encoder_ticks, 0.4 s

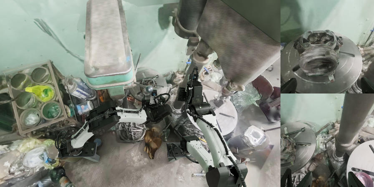R joints 8 49 42 -32 11 11, 285 -299 196, 78 -6 -62, -12 -99 -4, 52. L joints -72 132 88 -4 -65 -47, 307 -127 83, 95 2 -31, 3 -100 4, 92. Camera -148 -45 914, 50 0 -87, 0 -100 1
2145,2607,2531,1682,2170,2178,52,1231,3545,3051,2005,1306,1517,92

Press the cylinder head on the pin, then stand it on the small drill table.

2143,2602,2529,1690,2172,2175,53,1221,3501,3018,1962,1327,1518,94
